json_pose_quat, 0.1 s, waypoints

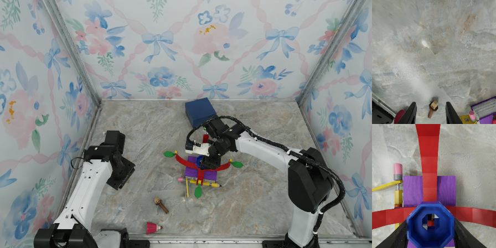R 306 3 96, 6 41 -91, 99 -17 -1, 54. L 218 300 124, 16 -1 -99, 85 -51 14, 37. Camera -119 70 881, 62 0 -78, 0 -100 0
{"right": {"position": [0.306, 0.003, 0.096], "rotation": [0.143, -0.748, -0.629, -0.159], "gripper": 0.054}, "left": {"position": [0.218, 0.300, 0.124], "rotation": [0.043, 0.867, 0.491, 0.070], "gripper": 0.037}}

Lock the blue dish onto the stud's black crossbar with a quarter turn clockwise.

{"right": {"position": [0.304, 0.002, 0.085], "rotation": [0.141, -0.749, -0.628, -0.156], "gripper": 0.049}, "left": {"rotation": [0.042, 0.867, 0.492, 0.073], "gripper": 0.038}}
